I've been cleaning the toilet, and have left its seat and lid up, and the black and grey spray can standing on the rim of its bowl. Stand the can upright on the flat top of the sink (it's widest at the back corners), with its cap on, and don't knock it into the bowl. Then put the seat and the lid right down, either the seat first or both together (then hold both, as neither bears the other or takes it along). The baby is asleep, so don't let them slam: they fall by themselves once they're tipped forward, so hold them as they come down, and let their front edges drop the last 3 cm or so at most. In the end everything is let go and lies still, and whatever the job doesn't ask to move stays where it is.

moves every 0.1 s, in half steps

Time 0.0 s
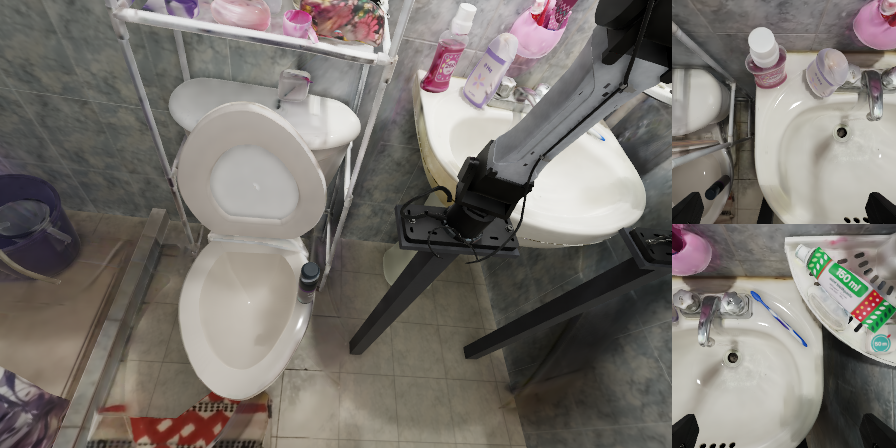C554 R675537398501588548600500499095 L588537398501588548600500498095

L487516483500490500500
L473532467500482500500
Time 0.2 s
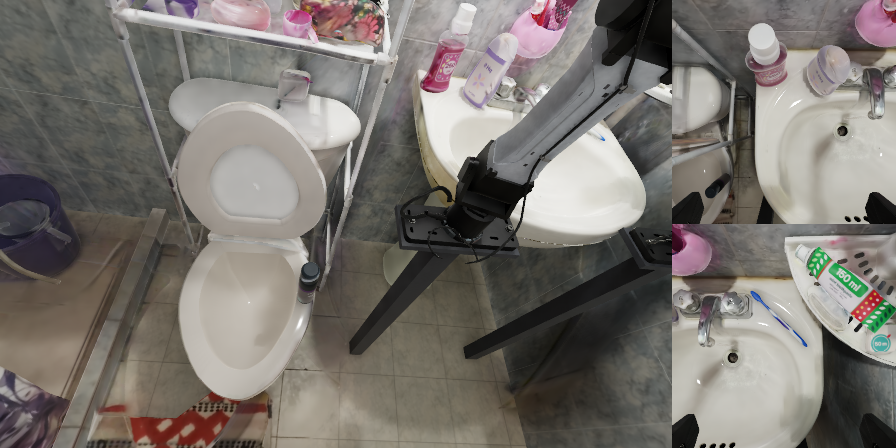C554 R675537398501588548600500499095 L588539397500589546600500499095

L452554439502464500500
L436558426506452501500
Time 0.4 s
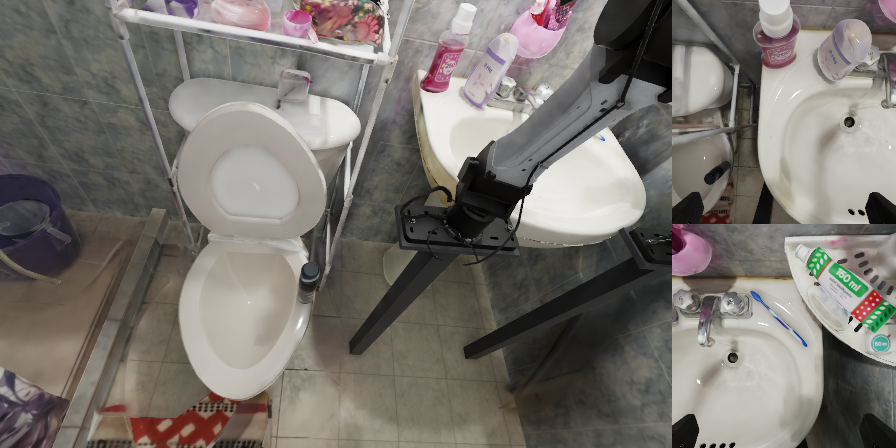C554 R675537398501588548600500499095 L584545390497590543600501506095

L422566415510438502500
L414572414510432502500
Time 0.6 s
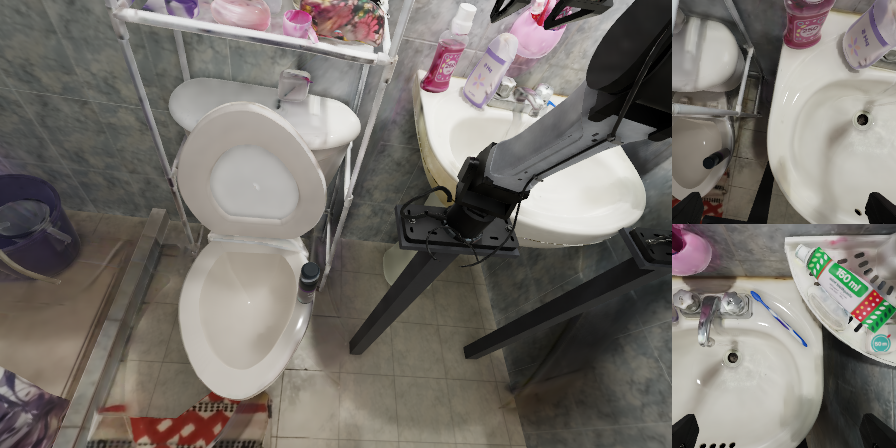C554 R675537398501588548600500499095 L579552382491590542598501519095

L407580416510430502500
L403584418510430502500
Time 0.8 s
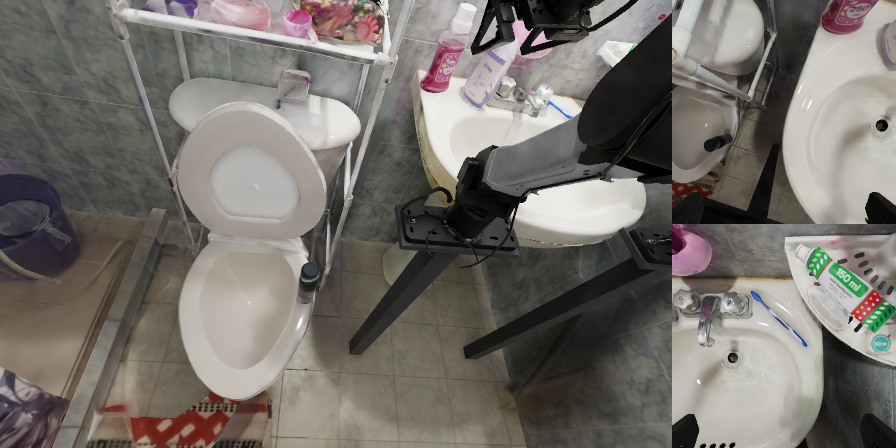C554 R675537398501588548600500499095 L572560373484590540594501535095

L401586426509440504500
L401586430508448503500
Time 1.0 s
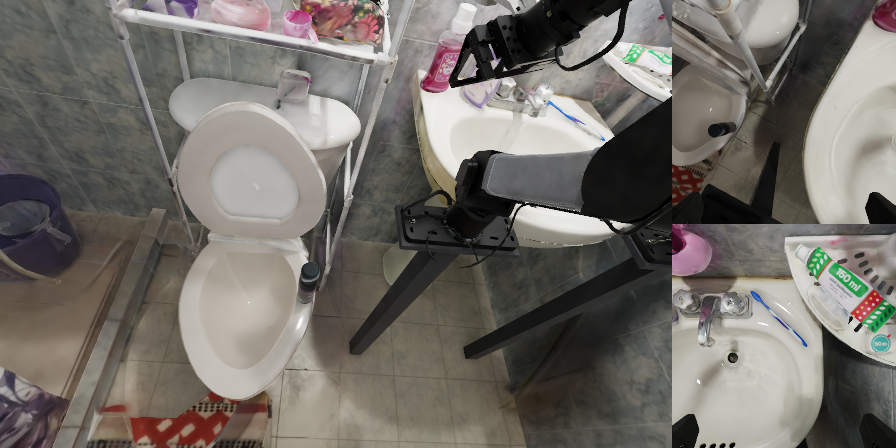C554 R675537398501588548600500499095 L564568366477589538586500552095

L410574445508466503500
L427566463506484503500
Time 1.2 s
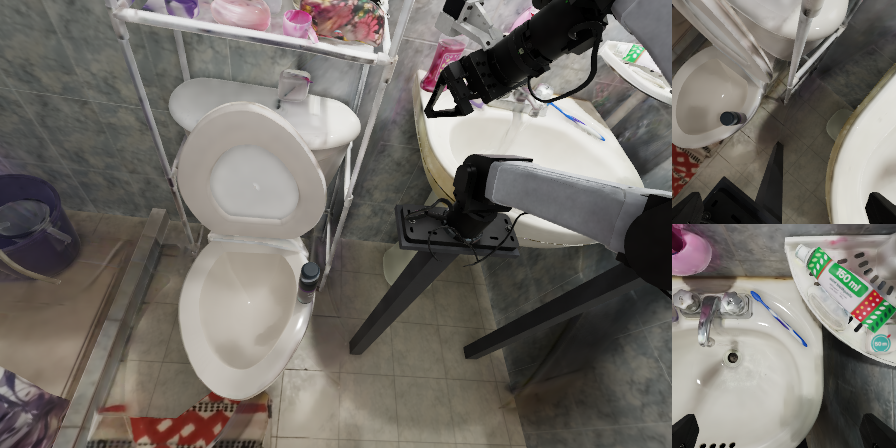C554 R675537398501588548600500499095 L556575359470589533575501566095

L442556482506504503500
L449552491506516503500
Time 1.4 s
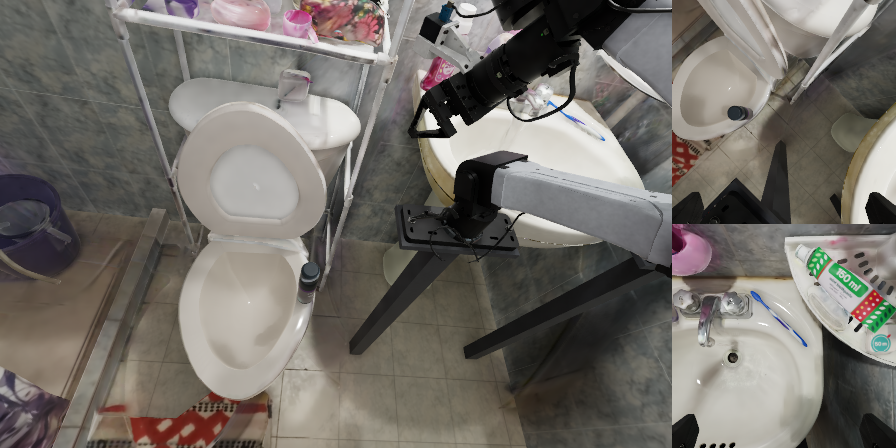C554 R675537398501588548600500499095 L551581355469590530571501571095

L442554496505522505500
L435558499507528505500
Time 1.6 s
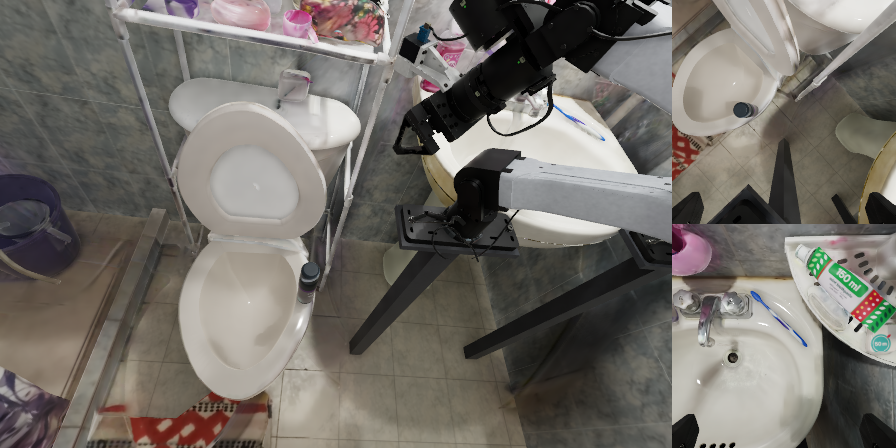C554 R675537398501588548600500499095 L546587352469591529569500573095

L426564503509536508500
L416568505509540508500
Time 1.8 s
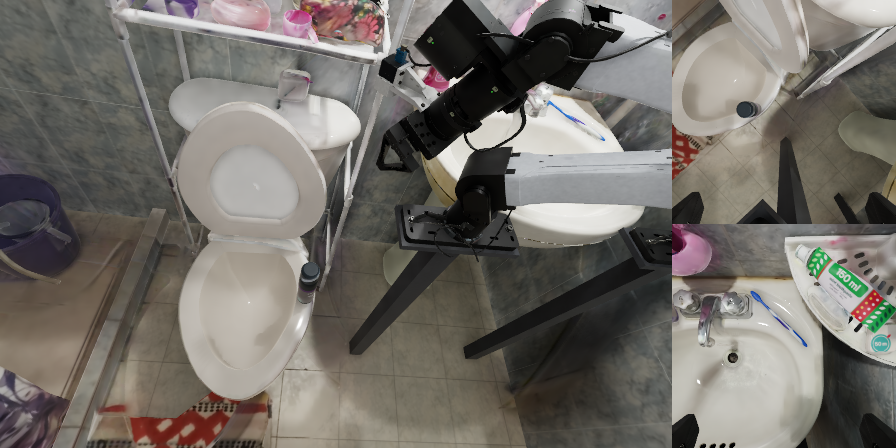C554 R675537398501588548600500499095 L541594349473592528570499572095

L405574510510544512500
L393574509511544516500
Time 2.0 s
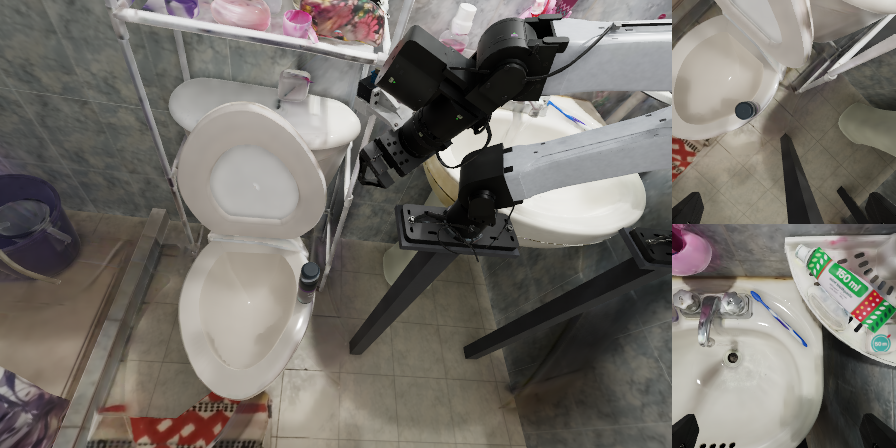C554 R675537398501588548600500499095 L536602348479593530574495567095

L386586502512542522500
L381594493515540527500
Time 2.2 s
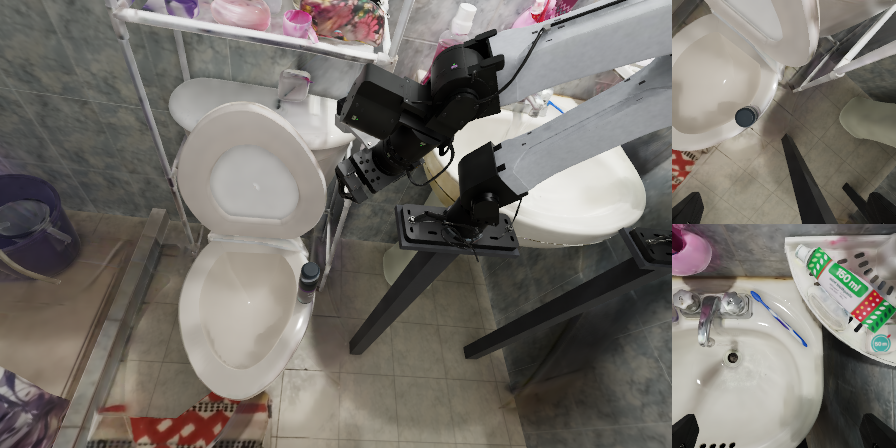C554 R675537398501588548600500499095 L530611346484593533578492562095

L391604483517536531500
L399608476518532536500
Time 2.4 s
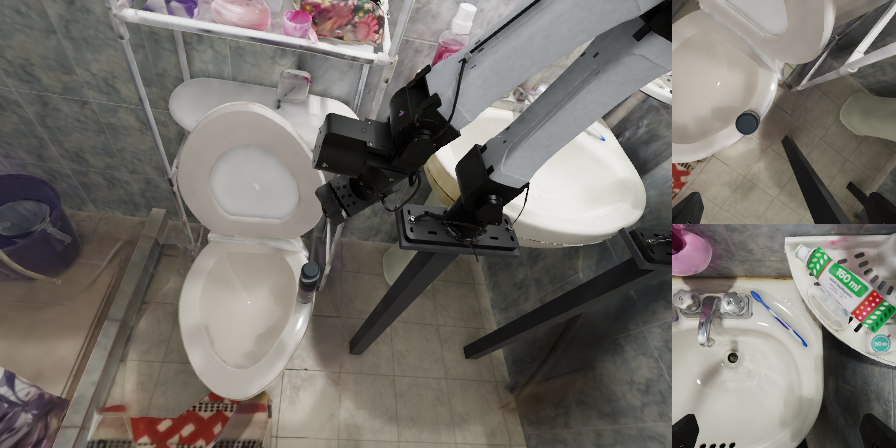C554 R675537398501588548600500499095 L525622344488592536581488558095

L414608470519528542500
L429612467519524542500
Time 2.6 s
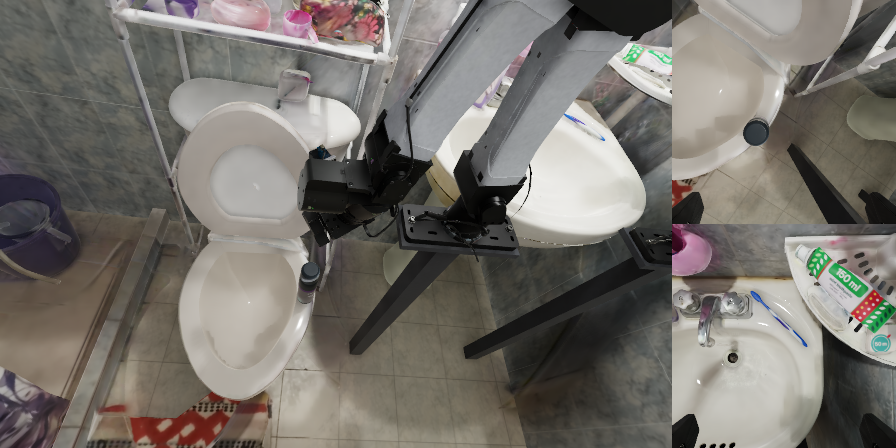C554 R675537398501588548600500499095 L522633340486590541583488555095

L452614461519520542500
L465614457521518540500
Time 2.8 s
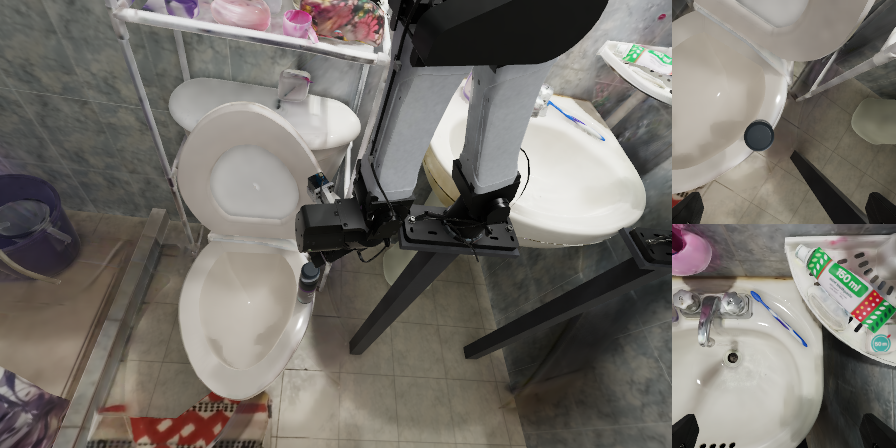C554 R675537398501588548600500499095 L523645337485588545584487553095

L472616450521514542500
L475618447521514544500
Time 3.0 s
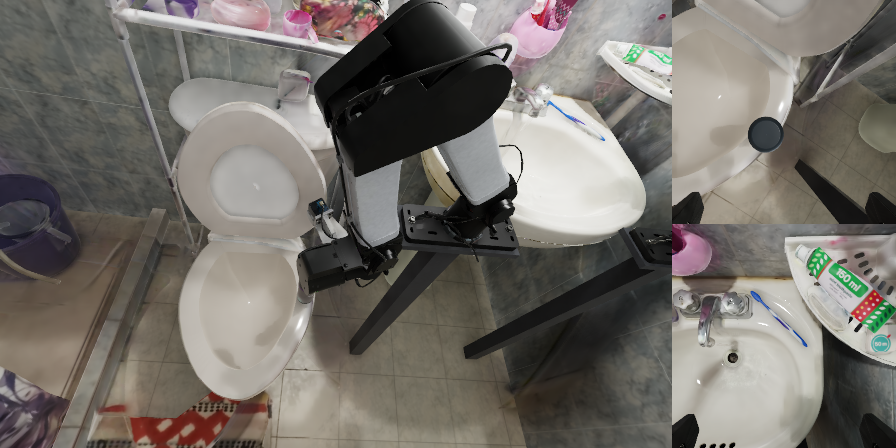C554 R675537398501588548600500499095 L522656332480585550584489553095

L491616450521514542500
L504612454520514536500
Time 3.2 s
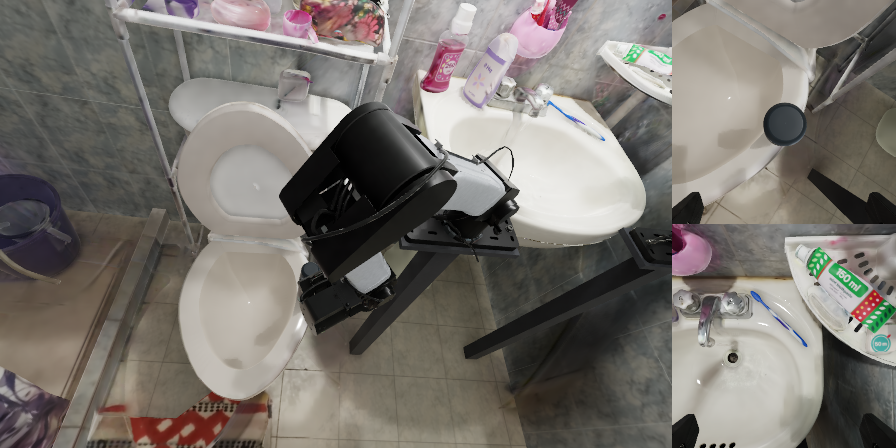C554 R675537398501588548600500499095 L522667326474581553585494552095

L510588469519514530500
L517568487518514524500
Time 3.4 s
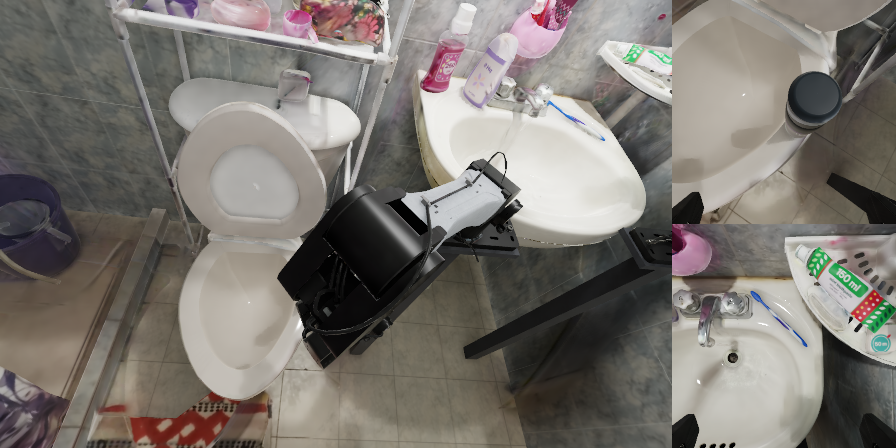C554 R675537398501588548600500499095 L520676319468578553586500552095

L522528514518512513500
L521504528519510507500
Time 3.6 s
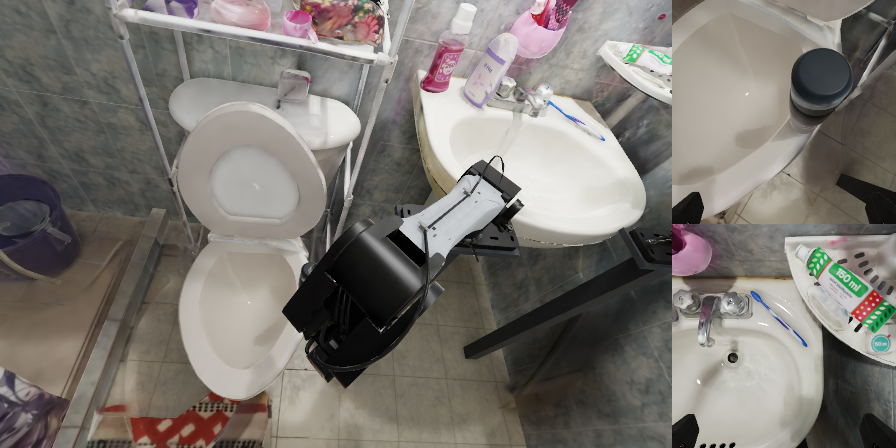C554 R675537398501588548600500499095 L521680318467577555587503549095

L518488534518506503500
L513488529516504501500
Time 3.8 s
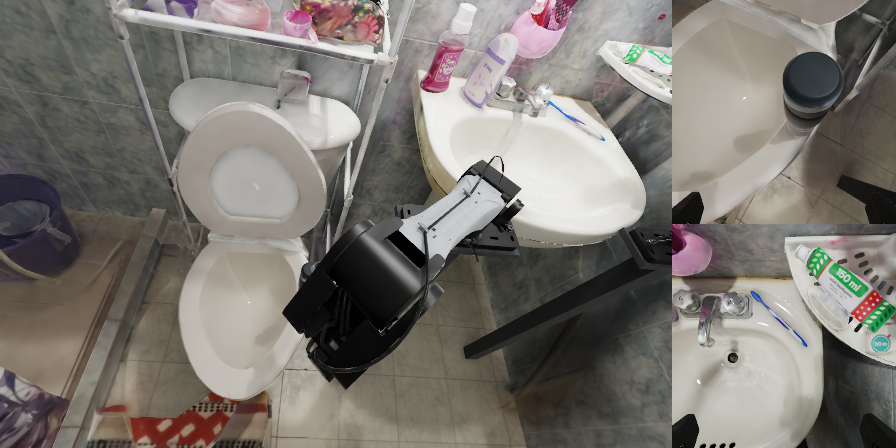C554 R675537398501588548600500499095 L522680319467576556588504547095

L512490526516500499500
L512490526516500499500
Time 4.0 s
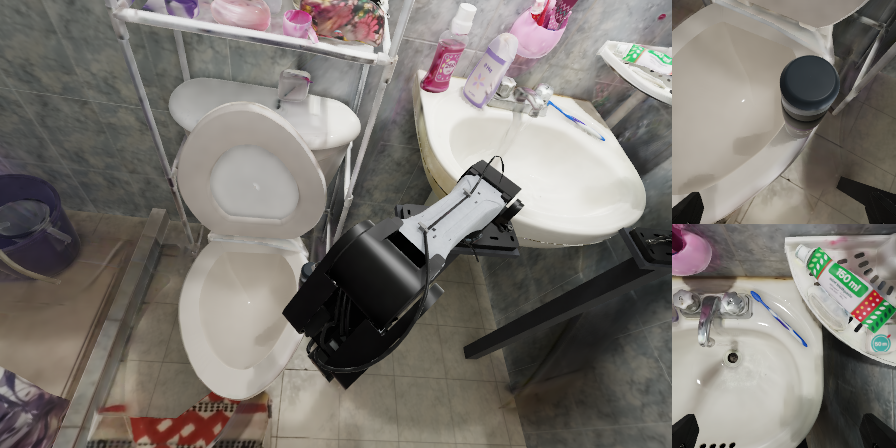C554 R675537398501588548600500499095 L522679320467575557589503546095

L510492522513500498500
L509494516509498497500
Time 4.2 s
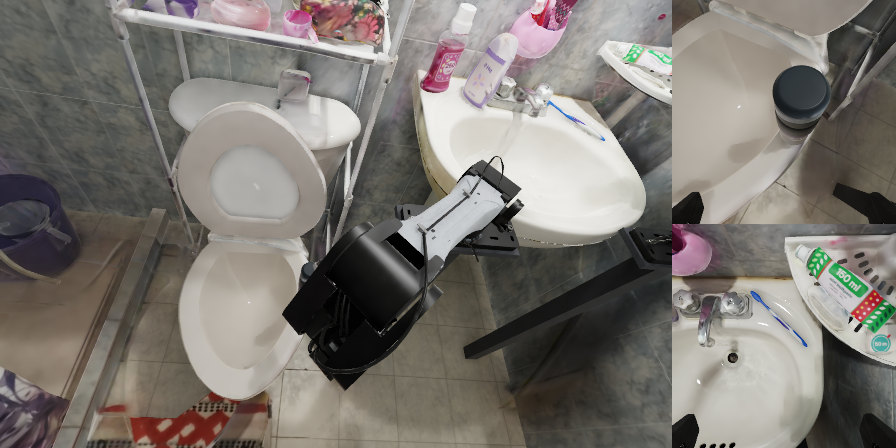C554 R675537398501588548600500499095 L523679321468573560589501546095

L505496509
L503498505
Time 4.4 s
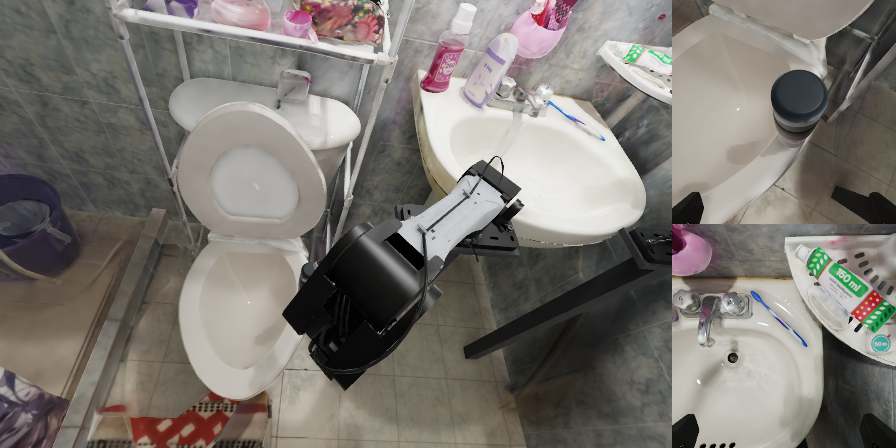C554 R675537398501588548600500499095 L523678322467573561588501547095

L504500503
L504500503
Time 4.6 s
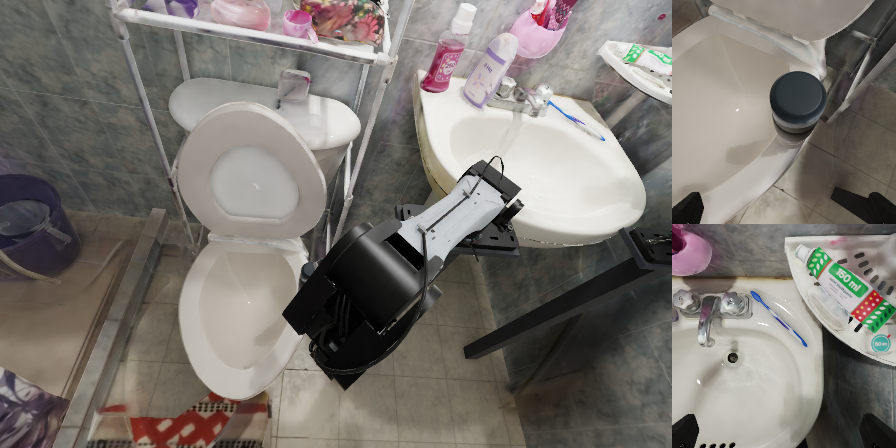C554 R675537398501588548600500499095 L523678322467572561588501547095

hold
hold
